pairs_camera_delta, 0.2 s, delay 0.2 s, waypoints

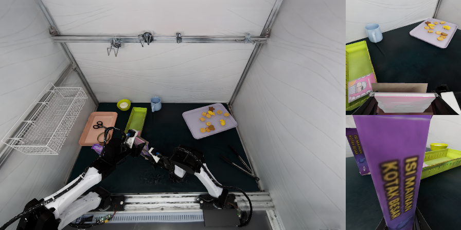R -158 254 926, -84 -34 41, 53 -65 54, 26. L -195 150 827, 49 -33 81, 84 42 -34, 72. Camera 927, 1 -63 -78

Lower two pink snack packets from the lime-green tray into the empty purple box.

R: position x=+2 y=+1 z=+2 rotation rx=-0.7 ry=+0.4 rz=-0.3 grip=-6 | L: position x=-8 y=+28 z=+11 rotation rx=-19.7 ry=-11.2 rz=+8.2 grip=-3
